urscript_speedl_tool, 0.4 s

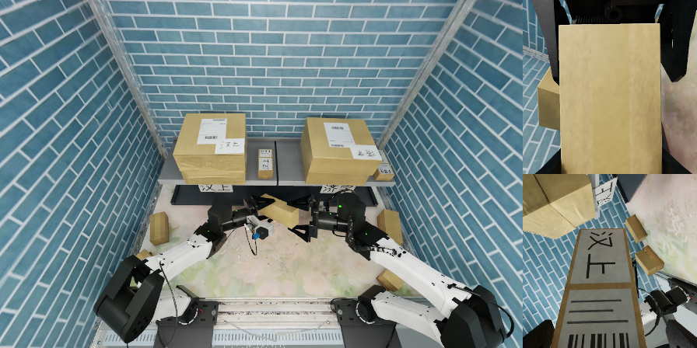R 109 626 343, -94 23 26, 9 89 -44, 93. L 48 640 376, 93 9 35, 8 90 -43, 62. Camera 881, 1 77 64, 100 -2 0

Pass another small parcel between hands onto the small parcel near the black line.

speedl(in_tool([0.001, -0.001, 0.001, 0.00, 0.00, -0.01]), a=5) # right
rq_move(115) # right
speedl(in_tool([-0.002, 0.006, 0.000, -0.01, -0.02, -0.02]), a=5) # left
rq_move(197) # left
